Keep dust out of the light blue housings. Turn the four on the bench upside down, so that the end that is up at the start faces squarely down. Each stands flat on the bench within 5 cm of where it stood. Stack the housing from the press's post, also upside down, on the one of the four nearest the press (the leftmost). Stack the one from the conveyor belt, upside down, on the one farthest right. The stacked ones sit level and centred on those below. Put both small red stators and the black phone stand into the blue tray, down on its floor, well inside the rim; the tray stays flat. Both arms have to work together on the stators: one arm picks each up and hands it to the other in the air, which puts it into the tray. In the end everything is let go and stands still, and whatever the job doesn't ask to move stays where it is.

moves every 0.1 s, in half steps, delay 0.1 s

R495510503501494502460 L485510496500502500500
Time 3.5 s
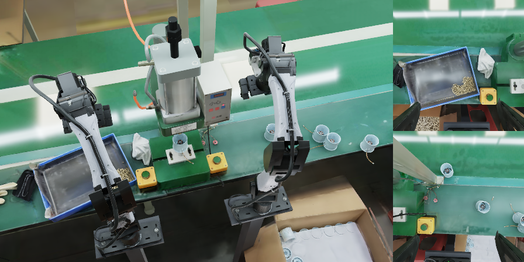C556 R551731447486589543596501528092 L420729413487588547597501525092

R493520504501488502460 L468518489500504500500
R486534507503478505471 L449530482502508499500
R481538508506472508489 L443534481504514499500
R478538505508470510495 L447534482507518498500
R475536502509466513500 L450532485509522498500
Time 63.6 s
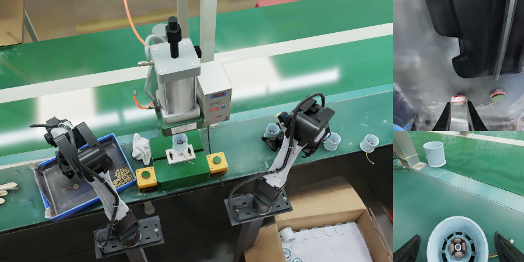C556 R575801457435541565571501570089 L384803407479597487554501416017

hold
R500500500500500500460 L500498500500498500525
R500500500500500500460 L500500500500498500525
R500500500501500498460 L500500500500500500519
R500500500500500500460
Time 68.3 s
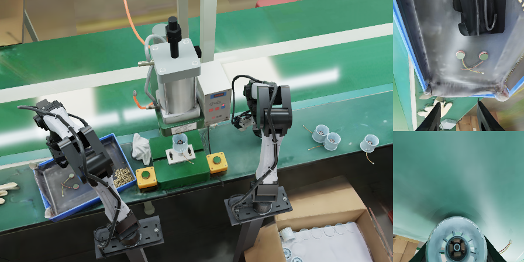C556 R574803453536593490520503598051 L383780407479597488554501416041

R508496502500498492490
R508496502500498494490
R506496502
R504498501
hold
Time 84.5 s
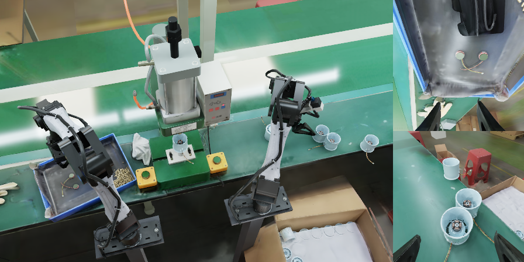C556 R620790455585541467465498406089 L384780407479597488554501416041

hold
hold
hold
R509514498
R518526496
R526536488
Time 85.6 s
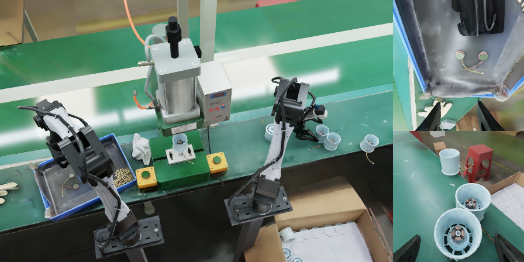C556 R625799454584542467464500407089 L384780407479597488554501416041

R514510493
R510506494494498498500
R510506494494498498500
R512506495
R512506493
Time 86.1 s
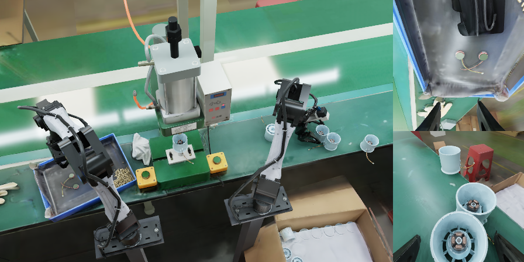C556 R628802453585542468465499406089 L384780407479597488554501416041

R508502494
R503500495
hold
hold
hold
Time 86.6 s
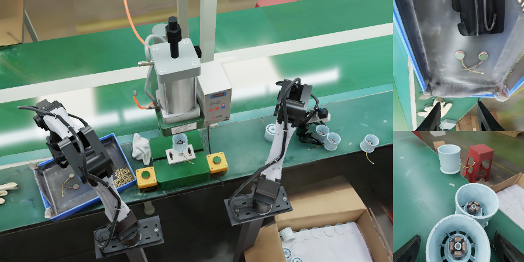C556 R628802452584542467465498406089 L384780407479597488554501416041

R502496501
hold
hold
hold
hold
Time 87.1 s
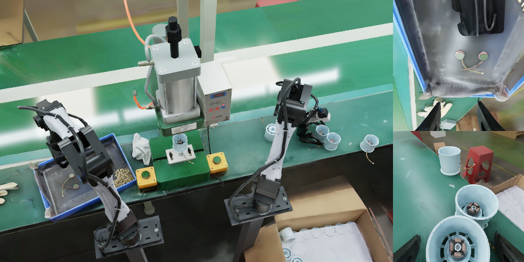C556 R629802452585541467465498406089 L384780407479597488554501416041

R500500500500500500460
R500500500500500500460
R500500500500500500460
R500500500500500500460
R499500502500500500460
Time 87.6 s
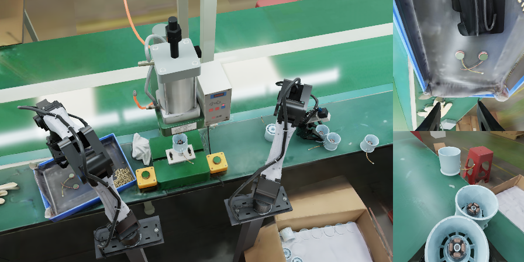C556 R629802452585541467465497406052 L384780407479597488554501416041

R499500502500500500460
R492484508
R485468517
R482460530509500506490
R481456542515500512490
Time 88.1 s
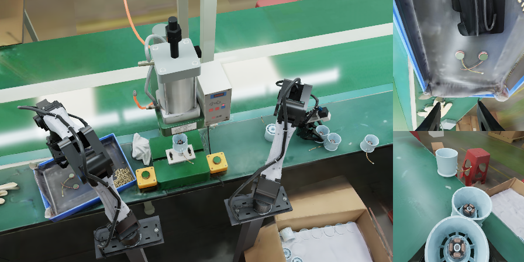C556 R628800451584541465465492407052 L384780407479597488554501416041

R478462546518500525490
R477464548523502537490
R477464550526502544490
R475460549526500550490
R473458549527500553490
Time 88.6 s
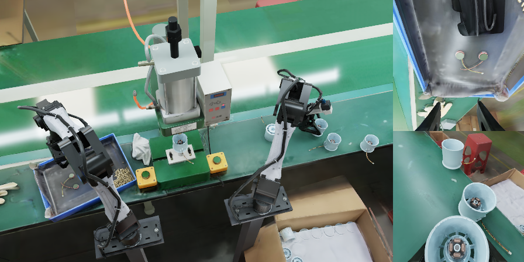C556 R625797457575556465465488407052 L384780407479597488554501416041

R476456545529500555490
R474460543529500555490
R472464542529498555490
R468466543529496555490
R464470542529496555490
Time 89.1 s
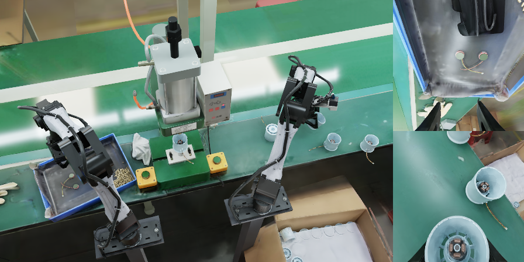C556 R622794462552580469468485406052 L384780407479597488554501416041

R463474540529496555490
R461480539529496555490
R459488539528496557490
R457494538528494557490
R455504538528494559490
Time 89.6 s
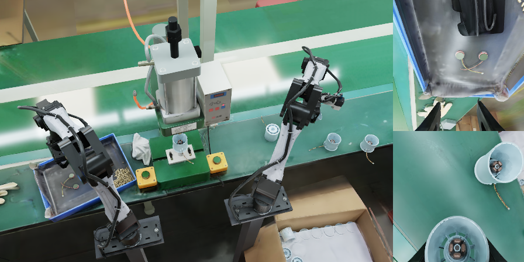C556 R617792466525595481473488405052 L384780407479597488554501416041

R451508537526494559490
R451510539526494559490
R450508541528494559490
R452506539530496558490
R455506538530496558490
